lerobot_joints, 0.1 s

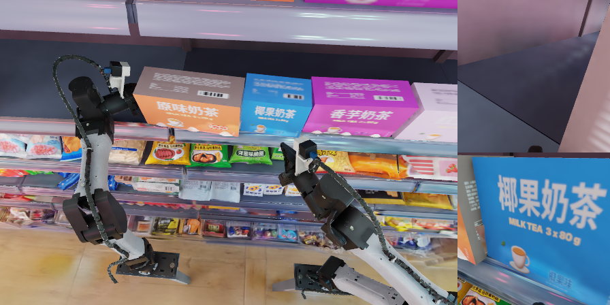R joints 47 56 61 -7 20 0, 273 -96 318, 88 47 -4, 47 -88 2, 0. L joints 19 95 89 5 74 -8, 447 292 321, 57 -82 -1, -81 -57 16, 0. Camera -81 27 894, 49 3 -87, 8 -100 1
{"right_j1.pos": 47.1, "right_j2.pos": 55.9, "right_j3.pos": 60.6, "right_j4.pos": -7.3, "right_j5.pos": 19.5, "right_j6.pos": -0.3, "right_grip.pos": 0, "left_j1.pos": 18.8, "left_j2.pos": 95.3, "left_j3.pos": 88.8, "left_j4.pos": 5.3, "left_j5.pos": 73.9, "left_j6.pos": -7.7, "left_grip.pos": 0}

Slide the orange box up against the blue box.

{"right_j1.pos": 53.5, "right_j2.pos": 61.8, "right_j3.pos": 63.5, "right_j4.pos": -3.6, "right_j5.pos": 28.0, "right_j6.pos": 0.3, "right_grip.pos": 0, "left_j1.pos": 18.9, "left_j2.pos": 94.5, "left_j3.pos": 88.3, "left_j4.pos": 5.4, "left_j5.pos": 74.8, "left_j6.pos": -7.6, "left_grip.pos": 0}
